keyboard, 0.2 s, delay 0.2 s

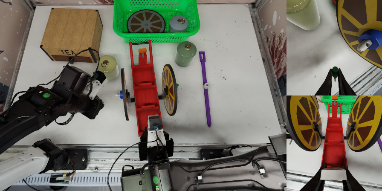R 28 592 91, -11 62 78, 99 3 12, 32. L -164 623 187, 32 92 22, 84 -17 -52, 11. Camera 700, 0 94 34, 100 0 0

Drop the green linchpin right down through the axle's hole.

R> x32 L> d9 r20 w5 i7 e6 l8 x11
